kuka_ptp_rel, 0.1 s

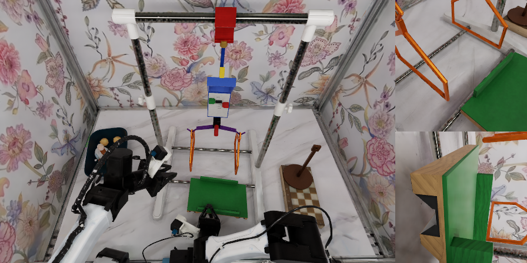R joints 88 118 69 -48 74 13, 175 22 96, 96 -8 -27, 26 -13 96, 26. L joints -12 55 39 -20 38 21, 258 145 216, 51 -73 -46, -81 -58 3, 31. Camera -129 59 887, 64 0 -77, -1 -100 0

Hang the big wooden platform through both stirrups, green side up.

R: PTP_REL {A1 -0.13, A2 0.16, A3 -0.37, A4 1.35, A5 -0.03, A6 -0.61}
R: GRIP(0.0)
L: PTP_REL {A1 0.19, A2 -0.43, A3 -0.57, A4 0.75, A5 0.09, A6 -0.41}
L: GRIP(32.2)
